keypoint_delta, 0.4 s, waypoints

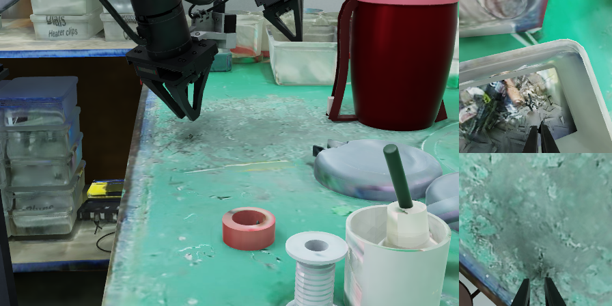R -56 215 743, 19 94 27, 78 2 -63, 16. L 120 179 1079, 40 89 -20, -32 -7 -94, 5. Camera 256, 0 35 94, 100 1 0

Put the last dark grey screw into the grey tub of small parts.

R501510503509500493502499498 L505479503527489509524486500
